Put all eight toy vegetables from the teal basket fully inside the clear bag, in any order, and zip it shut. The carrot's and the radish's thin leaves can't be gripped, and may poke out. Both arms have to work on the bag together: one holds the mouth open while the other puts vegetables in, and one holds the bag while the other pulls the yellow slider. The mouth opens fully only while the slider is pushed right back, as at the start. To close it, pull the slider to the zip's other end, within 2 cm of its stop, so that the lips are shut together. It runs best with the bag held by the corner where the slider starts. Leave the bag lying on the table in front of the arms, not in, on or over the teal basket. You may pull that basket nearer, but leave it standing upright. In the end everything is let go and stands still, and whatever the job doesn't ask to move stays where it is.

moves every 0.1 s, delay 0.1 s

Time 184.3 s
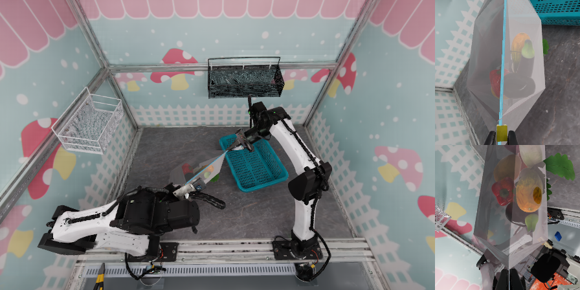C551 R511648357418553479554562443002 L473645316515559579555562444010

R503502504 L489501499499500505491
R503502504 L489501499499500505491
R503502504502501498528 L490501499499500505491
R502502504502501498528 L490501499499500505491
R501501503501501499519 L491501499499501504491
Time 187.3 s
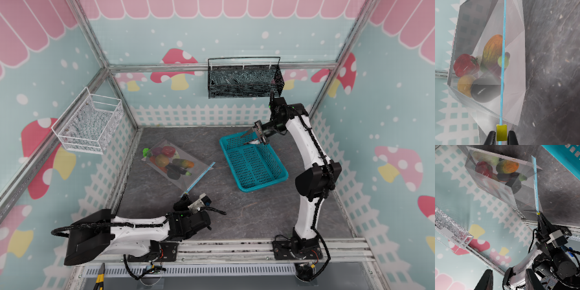C551 R529648371416555497542561433029 L465701332485536592535589471010

L489508502502497502491
L491506501502497501491
L491505500
L492504500
L492503500
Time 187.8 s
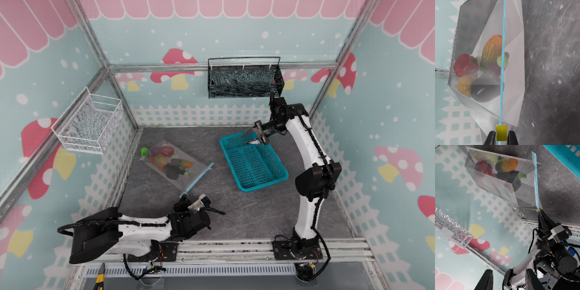C551 R529648371416555497542561433029 L464702333483535592534590472010

L492503499
L492503499
L494502500
L496501500
L498500500
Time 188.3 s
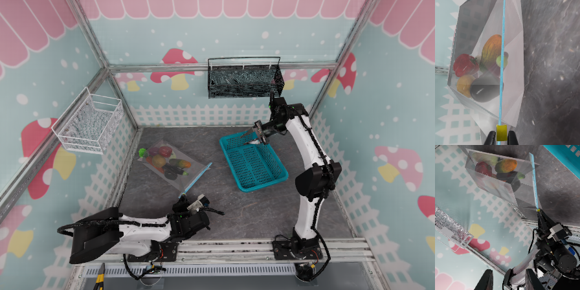C551 R529648371416555497542562434029 L462703333482535592534590473010

hold
hold
hold
hold
L499500500499500500522
L499500500499500500522
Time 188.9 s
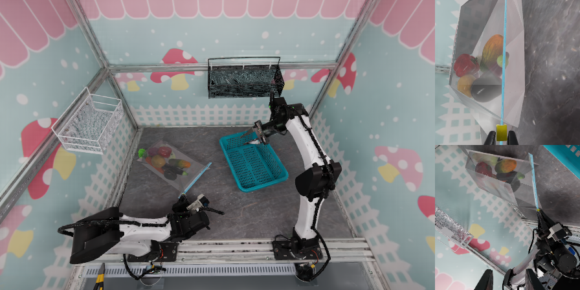C551 R529648371416555497542562434029 L462703333481534592535590474013

L500500500499500500518
hold
L502499500
L502499500
L493499493500498500500
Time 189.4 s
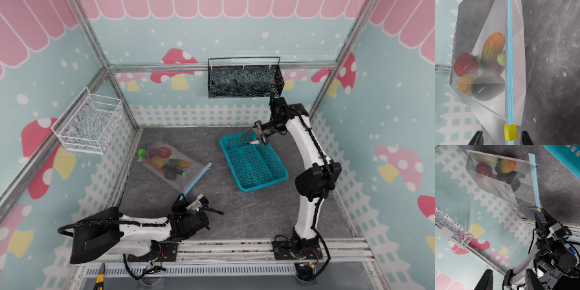C551 R529648371416555497542562434029 L461703333480534592534590473031

L483499486499495501500
L483492480500495504500
L488483477501497505500
L494468480502498507500
L493458483502499509500
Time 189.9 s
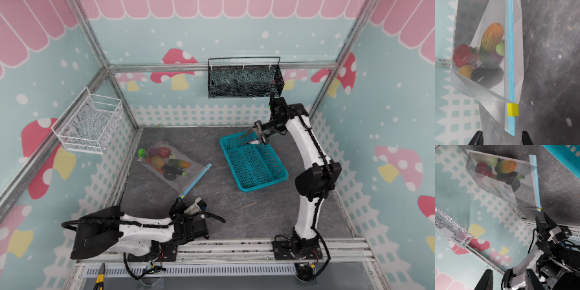C551 R529648371416555497542561433029 L460701326478537590534590472031

L498449488502500506500
L502446491502501504500
L505456494502502501500
L507468496502502499500
L503483497
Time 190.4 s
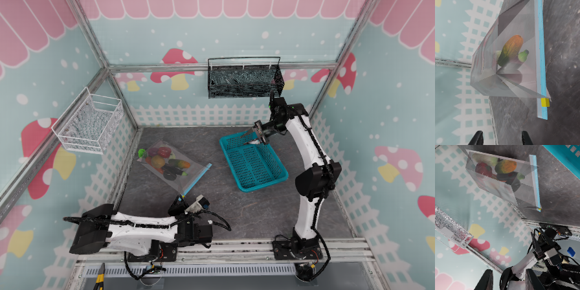C551 R529648371416555497542561433029 L464684323480536591538589474031

L501490498501502503500
L500494499501502504500
L500495499501502504500
L501495499501502503500
L501495499501502503500
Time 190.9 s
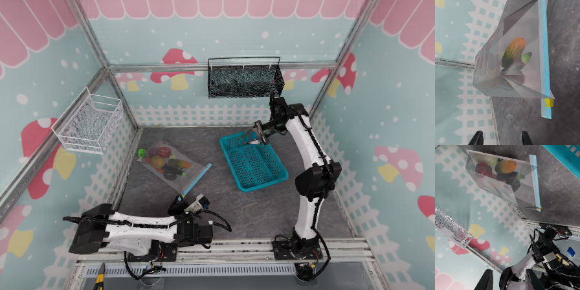C551 R529648371416555497542561433029 L464683323480536591537589474031

L501495500
L501496500
L501497501
L501498501
hold
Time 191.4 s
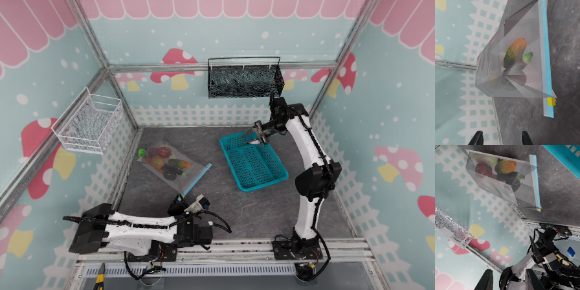C551 R529648371416555497542561433029 L464682322480535592536590474031

hold
hold
hold
hold
hold
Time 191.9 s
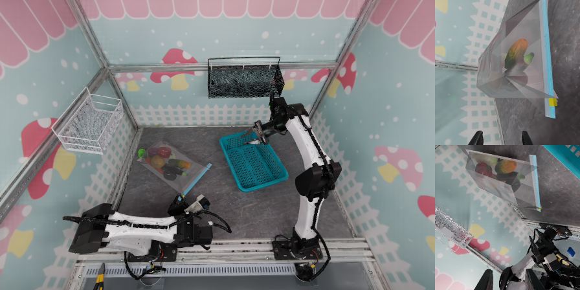C551 R529648371416555497542561433029 L464682322481534592534590474031

hold
hold
hold
hold
hold
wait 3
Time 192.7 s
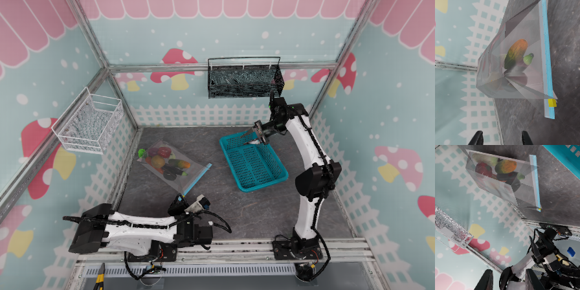C551 R529648371416555497542561433029 L464682323481534592535590474031

done
